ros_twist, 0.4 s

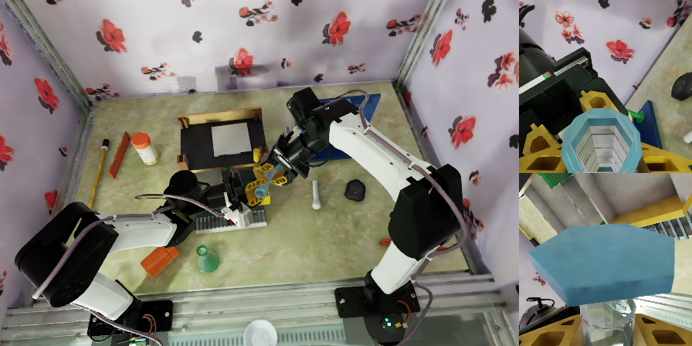R 275 -56 188, -11 67 -74, -49 -68 -54, 24. L 241 -41 200, 18 -98 2, -40 -9 -91, 24. Camera -117 -19 841, 52 -2 -85, -7 -100 -2

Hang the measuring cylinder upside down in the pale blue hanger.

right_twist: {linear: {x: 0.001, y: 0.001, z: -0.001}, angular: {x: 0.00, y: 0.02, z: -0.02}}
right_gripper: {position: 0.000}
left_twist: {linear: {x: 0.000, y: 0.000, z: 0.000}, angular: {x: 0.00, y: 0.00, z: 0.00}}
left_gripper: {position: 0.042}
